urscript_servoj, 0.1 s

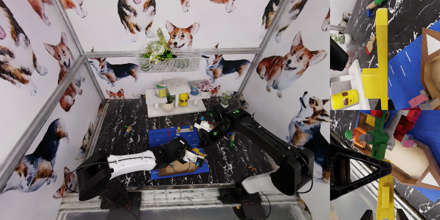R joints 24 80 72 -74 -34 0, 191 -113 202, -13 55 -82, 44 -71 -55, 23. L joints -64 83 47 1 -7 67, 200 -64 157, 46 -68 -57, -57 27 -78, 4. Camera -145 74 863, 66 -1 -75, -3 -100 -2
servoj([0.4198, 1.3937, 1.2631, -1.2991, -0.5900, -0.0065]) # right
rq_move(190) # right
servoj([-1.1126, 1.4413, 0.8262, 0.0165, -0.1188, 1.1727]) # left
rq_move(243) # left

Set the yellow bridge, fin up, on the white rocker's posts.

servoj([0.4482, 1.3824, 1.2054, -1.2285, -0.5846, 0.0372]) # right
rq_move(255) # left
